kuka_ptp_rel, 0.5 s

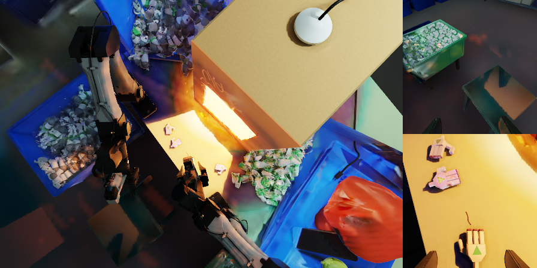R joints 106 55 16 -13 26 29, 9 -66 52, 27 65 -71, 92 -38 1, 64. L joints -125 70 35 10 0 0, -218 -4 173, -51 -74 -44, -82 57 -1, 54. Camera 79 -42 974, 4 6 -100, 80 -60 0

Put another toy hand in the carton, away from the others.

R: PTP_REL {A1 0.24, A2 -0.17, A3 -0.06, A4 -0.23, A5 0.14, A6 0.20}
R: GRIP(65.4)
L: GRIP(55.2)
